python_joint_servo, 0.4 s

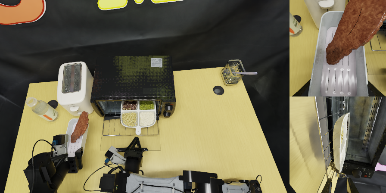R joints 81 137 105 -69 74 9, 226 69 103, 94 -20 -27, 27 -2 96, 25. L joints 2 29 29 -44 5 5, 208 323 136, 71 -7 -70, -9 -100 1, 72. Camera 75 38 835, 44 -3 -90, -9 -100 -1
right.servo_j([1.415, 2.393, 1.828, -1.198, 1.296, 0.165])
right.gripper.move(0.025)
left.servo_j([0.039, 0.508, 0.498, -0.771, 0.094, 0.087])
left.gripper.move(0.072)

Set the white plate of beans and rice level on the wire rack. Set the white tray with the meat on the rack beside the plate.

right.servo_j([1.386, 1.969, 1.181, -0.418, 1.060, -0.343])
right.gripper.move(0.011)
left.servo_j([-0.413, 0.544, 0.499, -0.759, -0.226, -0.250])
left.gripper.move(0.058)
